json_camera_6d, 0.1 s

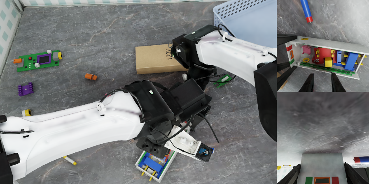R 115 76 723, -22 81 54, 84 44 -32, 72. L 59 113 641, 17 34 93, -45 86 -24, 30. Camera 713, -9 -47 -88
{"right": {"position": [0.115, 0.076, 0.723], "rotation": [0.497, -0.384, 0.778, 0.840, 0.438, -0.320], "gripper": 0.072}, "left": {"position": [0.059, 0.113, 0.641], "rotation": [0.877, 0.378, -0.296, -0.450, 0.861, -0.235], "gripper": 0.030}}

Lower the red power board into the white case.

{"right": {"position": [0.115, 0.078, 0.726], "rotation": [0.506, -0.407, 0.760, 0.839, 0.435, -0.326], "gripper": 0.062}, "left": {"position": [0.053, 0.123, 0.659], "rotation": [0.906, 0.374, -0.196, -0.414, 0.878, -0.238], "gripper": 0.031}}
